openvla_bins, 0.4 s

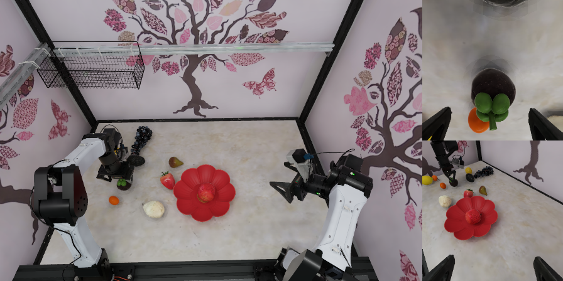R 223 108 706, -70 -16 70, 64 -58 51, 92. L -378 164 924, 0 66 75, 100 5 -4, 87. Camera 888, 0 -64 -77

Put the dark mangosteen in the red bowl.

128 128 128 128 128 128 252 128 142 145 129 128 128 235
